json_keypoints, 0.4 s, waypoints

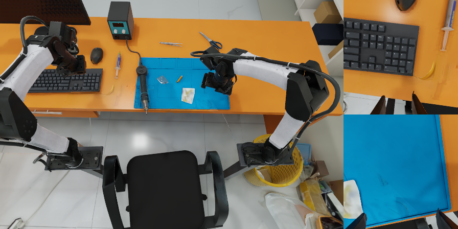R 284 -195 74, 18 -3 -98, -30 -95 -3, 81. L 333 378 152, 33 3 -94, 12 -99 0, 29. Camera -185 15 841, 42 -2 -91, -2 -100 1
{"right": {"points": [262.2, -191.9, 192.0, 299.2, -147.2, 75.4, 268.5, -243.7, 72.6]}, "left": {"points": [293.9, 373.5, 265.6, 336.0, 353.0, 152.4, 330.3, 402.0, 152.2]}}

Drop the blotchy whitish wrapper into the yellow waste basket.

{"right": {"points": [270.8, -77.1, 178.2, 303.5, -31.4, 60.6, 285.3, -131.6, 60.7]}, "left": {"points": [294.0, 373.3, 265.6, 336.2, 352.7, 152.4, 330.4, 402.4, 152.2]}}
